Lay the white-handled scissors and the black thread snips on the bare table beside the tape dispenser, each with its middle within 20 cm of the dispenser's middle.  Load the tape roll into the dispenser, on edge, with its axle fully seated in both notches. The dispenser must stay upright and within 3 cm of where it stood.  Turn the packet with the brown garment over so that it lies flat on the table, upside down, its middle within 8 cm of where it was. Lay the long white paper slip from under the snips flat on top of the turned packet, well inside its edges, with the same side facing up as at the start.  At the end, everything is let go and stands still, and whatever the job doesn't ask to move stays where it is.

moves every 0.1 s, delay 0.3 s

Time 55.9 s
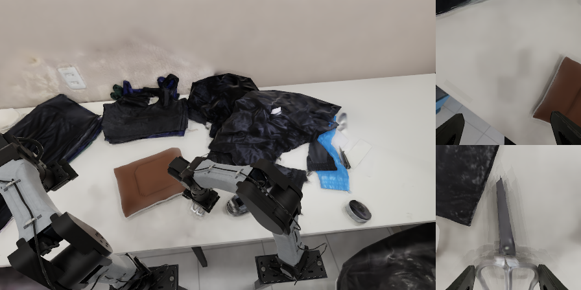C555 R483707330500600503583502444066 L378661326477595522569500572089

R505505500501501497490
R503502500
hold
hold
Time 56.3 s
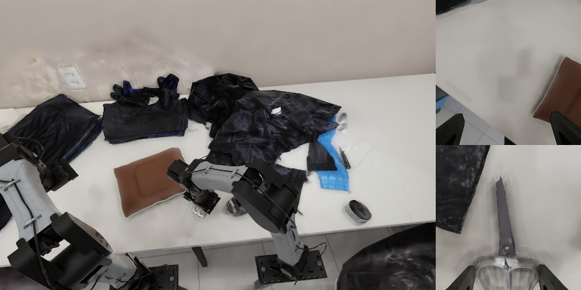C555 R485709330505600504583498444066 L378661326477595522569500572089

hold
hold
hold
R500501499500500500515
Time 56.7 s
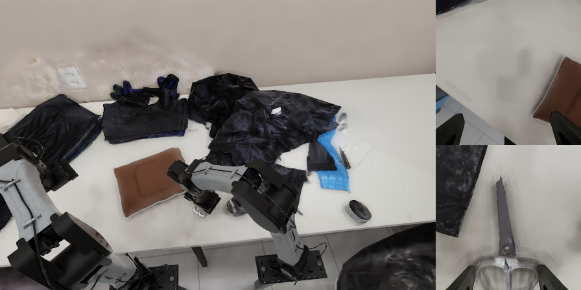C555 R485710330506600504583498444066 L378661326477595522569500572089

R500501499500500500515
R500500500500500500510
hold
hold
hold
